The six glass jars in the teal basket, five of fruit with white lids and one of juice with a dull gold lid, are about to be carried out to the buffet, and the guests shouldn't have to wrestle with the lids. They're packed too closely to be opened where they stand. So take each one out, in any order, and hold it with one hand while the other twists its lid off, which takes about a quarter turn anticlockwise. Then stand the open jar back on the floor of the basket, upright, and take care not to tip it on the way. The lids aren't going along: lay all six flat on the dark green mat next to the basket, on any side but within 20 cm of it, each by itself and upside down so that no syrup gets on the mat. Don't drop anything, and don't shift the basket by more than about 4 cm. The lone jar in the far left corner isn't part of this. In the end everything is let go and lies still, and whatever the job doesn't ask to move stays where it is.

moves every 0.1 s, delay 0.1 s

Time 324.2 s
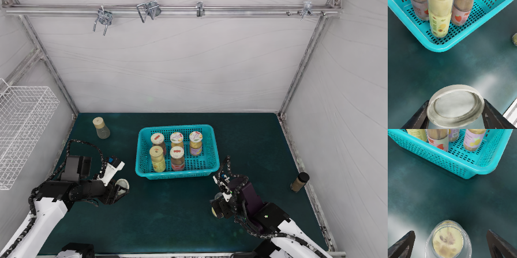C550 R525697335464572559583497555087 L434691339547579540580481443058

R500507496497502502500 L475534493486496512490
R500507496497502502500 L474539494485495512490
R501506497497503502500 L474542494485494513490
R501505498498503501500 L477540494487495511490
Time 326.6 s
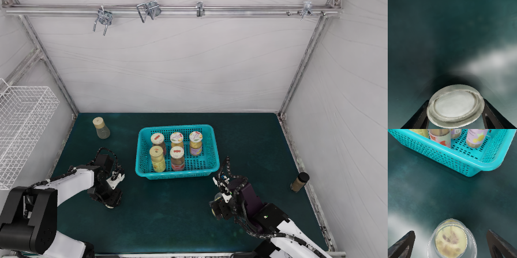C550 R524698335462573557583500555087 L416725340500600505595502467058

R503503500 L500506486492501500490
R502503500 L500506486492500500490
R502503500 L500506486492500500490
R502503500 L500505486493500500490
R502503500 L500505486493500500490
R502502500 L500505486493500500490
R502502500 L500505486493500500490
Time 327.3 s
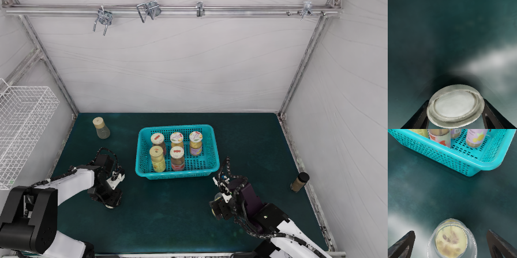C550 R525698334462573557583500555087 L416725340500600505595502467058

R502502500 L500505486493500500490
R502502500 L500505487493500500490
R502502500 L500504490495500500490
R502502500 L500503493497500500490
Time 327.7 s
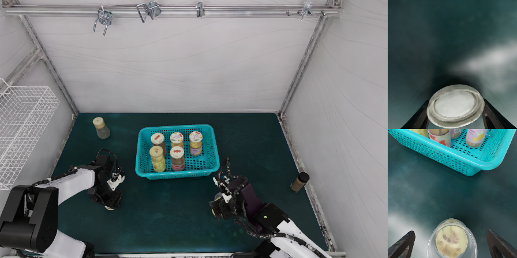C550 R525698334462573557583500555087 L416726338500600501595501467058

R502502500 L501501496
R502502500 L501501496
R501502500 L501501496
L501501496
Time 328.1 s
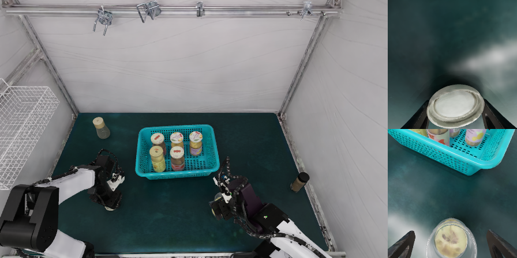C550 R525699334463574557584501554087 L416726338499600500595501467058

L501501497
L501501497
L500501497
L500501497
L500501497
L501501497
R500500500500500500460 L501501497499500500515
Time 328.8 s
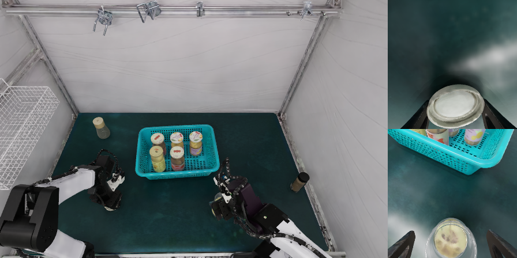C550 R525699334463574557584500554079 L416726338499600500594501467059

R500500500500500500460 L500501498499500500515
R500500500500500500468 L500501497499500500512
R500500500500500500485 L500501498
R500500500500500500485 L500501498
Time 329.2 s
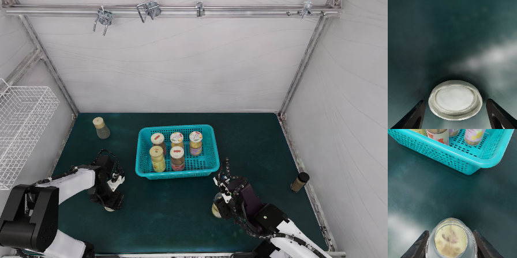C550 R525699334463574557584501554053 L416726338499600500594501467072

R500500500500500500485 L500501498
R497484505504500503490 L500492493498500500500
R493468510508500505490 L500482488497501500500
R494465509507500505490 L501470487497501499500
R494461509506500505490 L503459491498501498500
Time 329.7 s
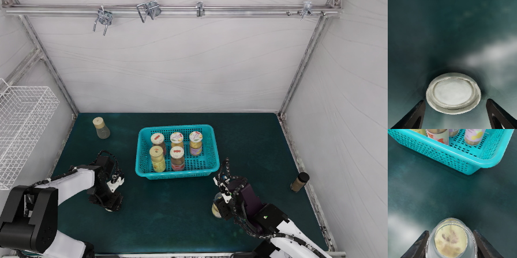C550 R525698334464574556584500554053 L416723335499600497594500467072

R492448509506499505490 L516464488501503493500
R491437508505498506490 L529473480502507488500
R490442508505497506490 L528485478501506488500
R491442510506497506490 L529489481502507488500
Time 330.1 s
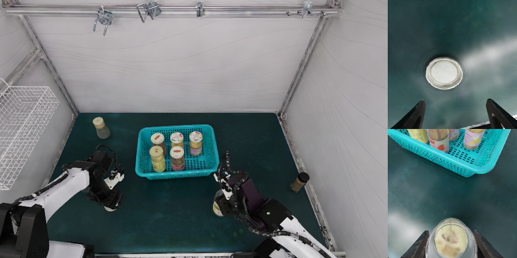C550 R524688335463574556584501554053 L421713333506600502592495461072

R492445510505497505490 L530490486504507488500
R492440512504497504490 L534489489507508487500
R489434518506497505490 L535486491510508486500
R488433521507497505490 L535486494510507485500
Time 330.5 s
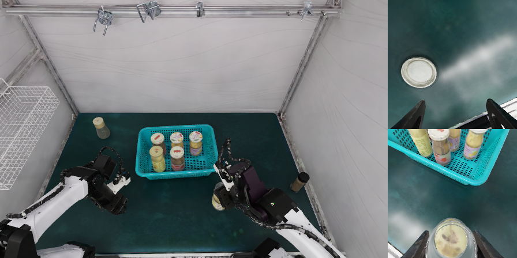C550 R523677337463575554584502555053 L430709328516599506587489453072

R487436523507497505490 L535486496511507485500
R490451517507497504490 L527490500508504488500
R488456522507496504490 L527490500508504488500
R486459528507496504490 L529489501509505488500
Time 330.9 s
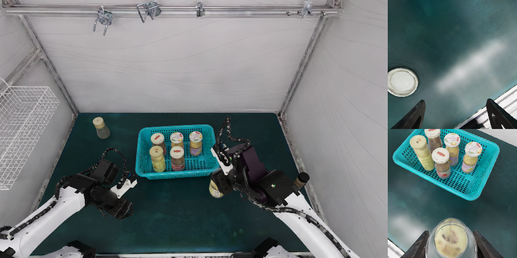C550 R521666342462574555583502555053 L437706326526596512582484446072

R482455537508497505490 L534487499511507486500
R483456532510497506490 L527488501509505488500
R481459534511496507490 L528489503509505488500
R480462539511496507490 L530489503510505487500
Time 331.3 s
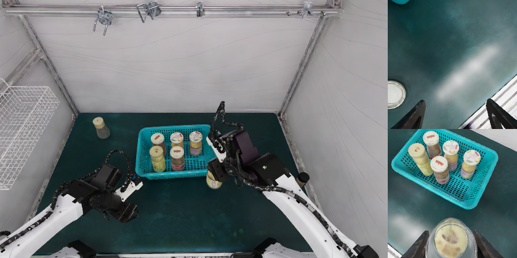C550 R517662350463576553583502556053 L444703325535592516577482439072

R476462548512497508490 L535489501511507486500
R478462544513497508490 L529488503510505487500
R477460544514497509490 L530488506511505486500
R477458546515497509490 L532488506511506485500
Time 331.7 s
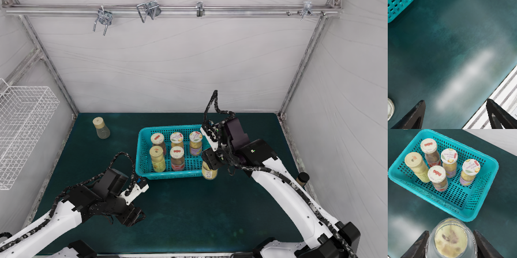C550 R513663360463577552583502556053 L452702323543588520571481432072

R475457553515497509490 L537488504512508484500
R479459546515497509490 L532487506511507486500
R479462546514497508490 L536488508512507484500
R479464546514496508490 L540490508513508483500
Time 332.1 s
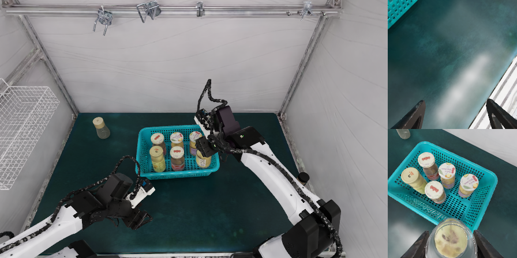C550 R508662372462575554583502556053 L459702322552583522564480426072

R478464546513496508490 L540491506513509483500
R481478542512497507490 L542489508514510482500
R483490536512497507490 L543487510515510481500
R485496532511497507490 L544487509515510480500
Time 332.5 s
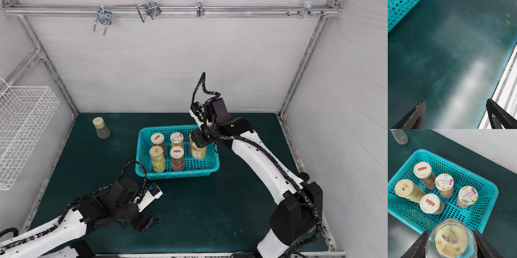C550 R503665381461575554582502557053 L468704321561576523554480418072

R488504527512497507490 L549488509517512478500
R491511522513497507490 L554487510519514475500
R492515518512497507490 L556486511520515474500
R492513518512497507490 L555482511522515473500
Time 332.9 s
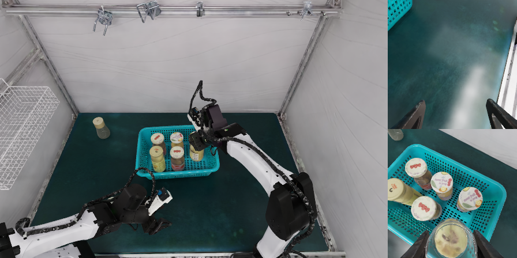C550 R503679383462576552582502557053 L479711321571567520542481411072

R490499521513497507490 L549474512522513474500
R489496523514497508490 L551472512523514472500
R490498522513497508490 L554472511524516470500
R492493519512497507490 L544473508520513475500
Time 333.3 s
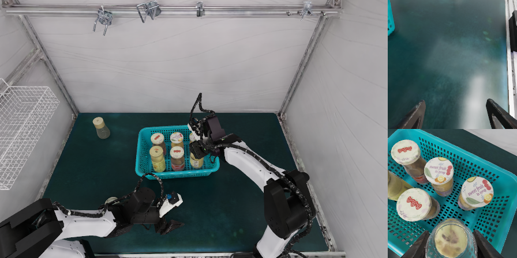C550 R502689384461575553582502558053 L492716323583553517528486405072

R492494517510497506490 L545469508521513474500
R492493518511497506490 L551461511523514472500
R492492518511498507490 L546470511519512476500
R492494516510498506490 L535476509515509481500
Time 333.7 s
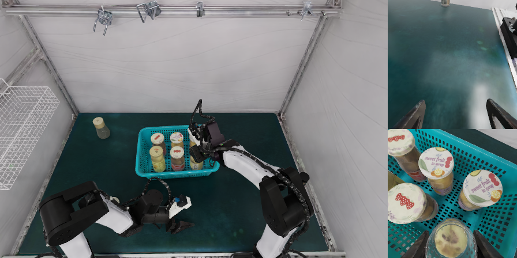C550 R502695384461575553582502558053 L502718325589543513518492402072

R494497514507498505490 L521470508512504484500
R495499512506498504490 L515469508510501486500
R498504507503498502490 L511471506508500488500
R501514502499498500490 L510474505507501490500
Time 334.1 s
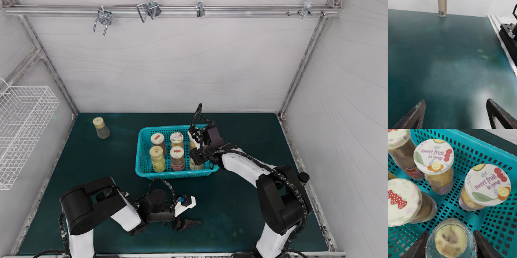C550 R502697385460574554581501558053 L505716327592536514516496401072

R502514500497498500519 L509477504506500491500
R502514500497498499519 L508478505506500491500
R502511499497498499515 L508478505506500491500
R502504500 L508478505506500491500
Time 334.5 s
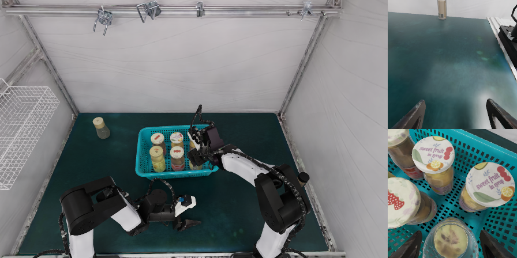C550 R502700385460575554581502558071 L505716327592536514516496401072

R503486500500498501500 L508479505506500492500
R503471498501498501500 L507479505506500492500
R503469499 L507481504505500492500
R505455495502498502500 L506482504505500493500
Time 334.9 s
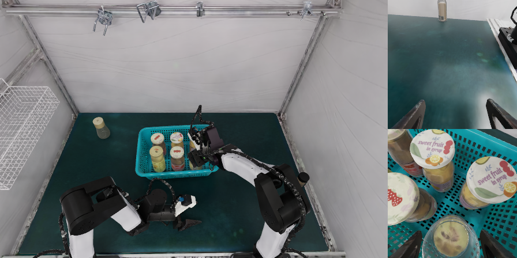C550 R502698384461576552581502558071 L506715327593534514516496401072

R507448491501498501500 L506482504505500493500
R509455488 L506483504505500493500
R510453488499499500508 L506483504505500493500
R512455488498500500508 L506484504505500494500
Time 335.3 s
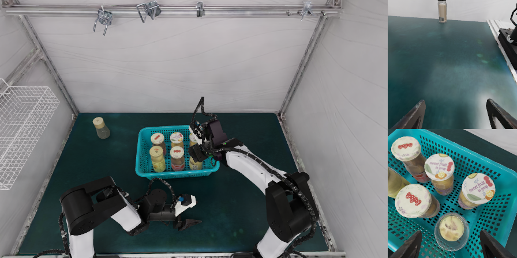C550 R503685382460574554581502558074 L506714327593534514516497401072

R511466490498500500505 L506485503504500494500
R508479508496504498500 L506485503504500494500
R505493524494507496500 L506485503504500494500
R503499524494507497500 L505485504504500494500
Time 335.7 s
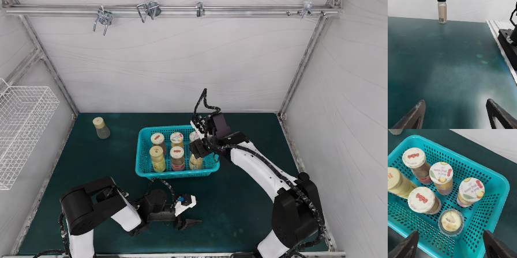C550 R504676385462575554583501556078 L506714327593533514516497401072

R503507529493507497500 L505485504504500494500
R503509530493507496500 L505486504504500495500
R499502539495508497500 L504487503504500495500
R498502542495508497500 L504488503504500495500
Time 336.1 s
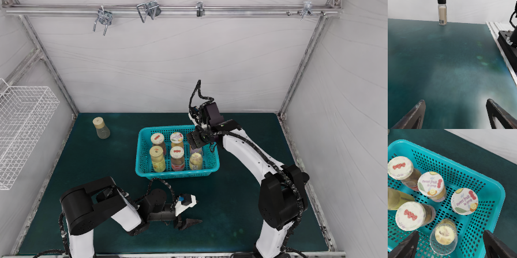C550 R502679394467578553586502551078 L506713327594532514516497401072

R499504539494508497500 L504488503503500495500
R502505530494507497500 L504489503503500496500
R504511522497505499500 L503490502503500496500
R504515516500503500500 L503490503503500496500
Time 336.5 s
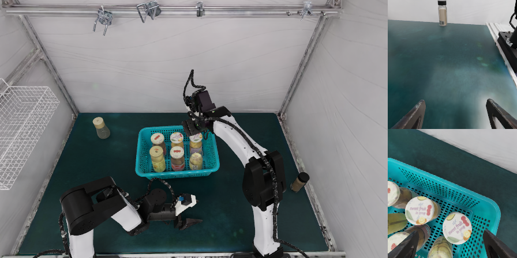C550 R499680405471580553589501546078 L506713327594532514516497401072

R504511512 L503490502503500496500
R506504507504502502500 L503490502503500496500
R508499501505502502500 L503490502503500496500
R509493497506502503500 L503490502503500496500
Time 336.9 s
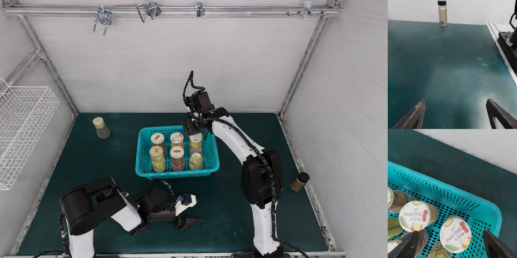C550 R500685406472580553589501546078 L507713327594532514516497401072

R508477499508501504500 L503490502503500496500
R505471504509501504500 L503491502503500496500
R503476506507500503500 L502493502502500497500
R503489504504500501500 L501496501
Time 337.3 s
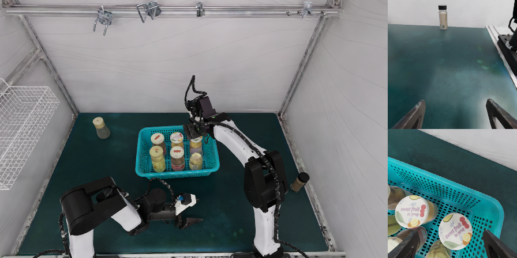C550 R500683405470577557589501545078 L507711328595528515516499401072

R504497503501499500500
R503500503
R503499502
R503499502
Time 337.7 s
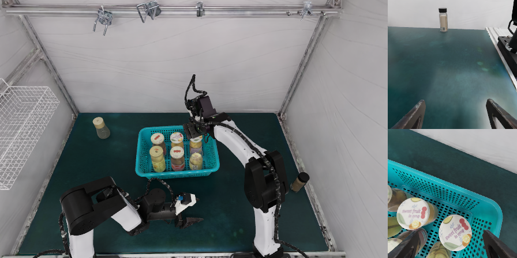C550 R500683405470577557589501545078 L507710328595528515516500401072

R504499502
R504498502
R504498503
R503498502
R503498503
R503498503
R503498502
R504498502
R504498502
R504498502
R503498503
R503497503
R503497502
R503497502
R503497502
R503498502
R503498502
R502498502
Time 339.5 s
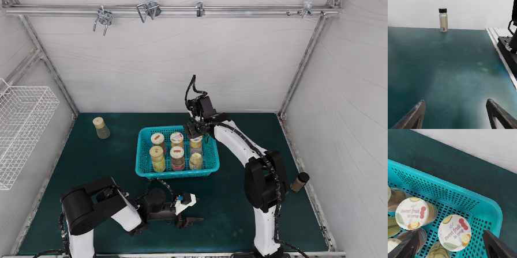C550 R501683405471577557589501545078 L507710328595528515516500401072

R501498501
R501498501
R501498501
R501498501
R501498501
R500498500
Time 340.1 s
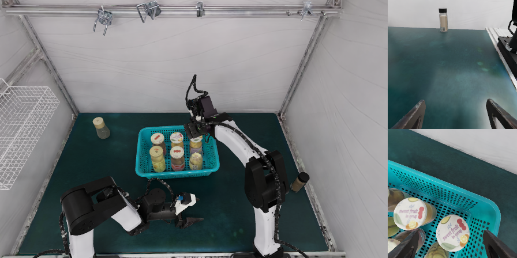C550 R501683406471577557589500545078 L507710328595528515516500401072

R499498500
R499498500
R499498500
R499504500500498500500
R500509500
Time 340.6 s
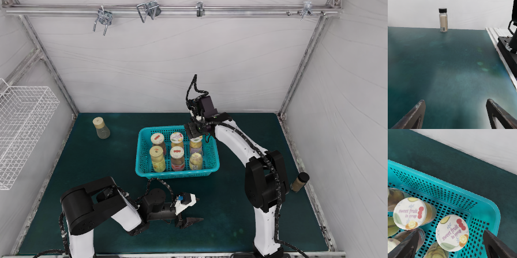C550 R501683406470577557589500546078 L507710328595528515516500401072

R500519501501497501500
R500524501502498501500
R499521502503498501500
R497513503504499502500
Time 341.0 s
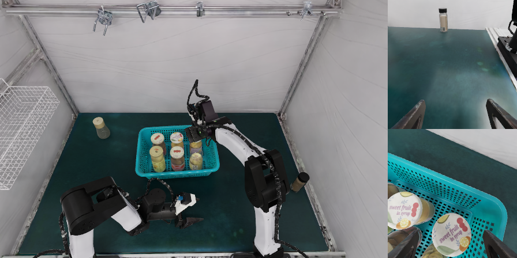C550 R502691405470577555588500548078 L507710328595528515516500401072

R497507505505499502500
R497506503504500502500
R498505502503500502500
R499504501
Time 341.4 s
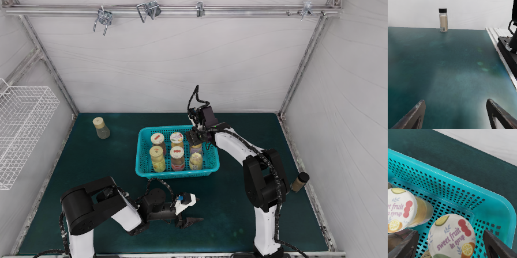C550 R502695405468576557588500548078 L507710328595528515516500401072

R499504500501500501500
R499504500
R501503500500501500500
R502504499499503500500
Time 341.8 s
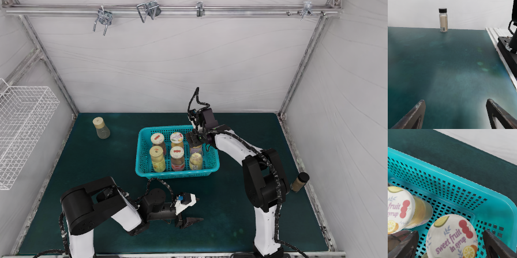C550 R502696405468575558588500548078 L507710328595528515516500401072

R502504499499503500500
R502503499
R502503500
R502502500
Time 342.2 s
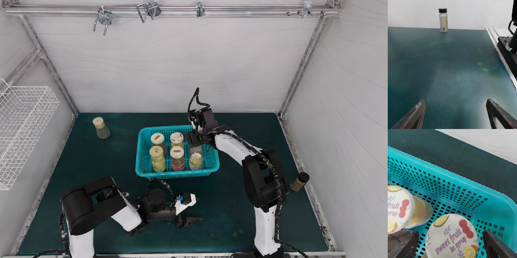C550 R502697405468575558588500548078 L507710328595528515516500401072

R502502500
R502502500
R502502500
R502502500
R502502500
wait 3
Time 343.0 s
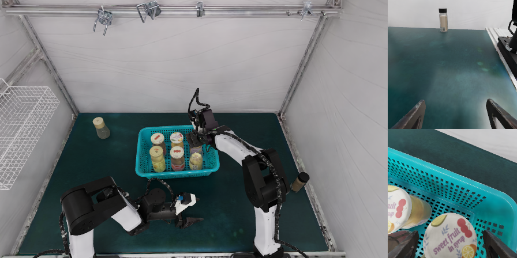C550 R502697405469575558589500546078 L507710328595528515516500401072

hold
R499500500500500500460 L500500500500500500512
R499500500500500500460 L500500500500500500512
R499500500500500500476 L500500500500500500507
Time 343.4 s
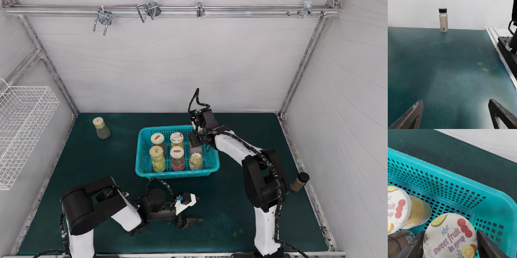C550 R502697405469575558589500546058 L507710328595528515516500401084

R499500499500500500480
R499500499500500500480
R499500499500500500480
R497485504503500502490
R495471508507500503490
R493460511509500504490
R494454510509500504490
R494447509508500504490
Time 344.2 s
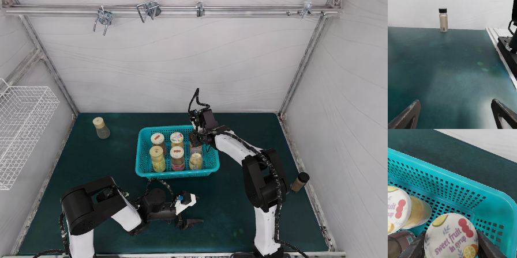C550 R503697405470576558589500546058 L507710328595528515516500401084

R494433507508498504490
R493420506508496505490
R492425506510496505490
R493430504510496505490
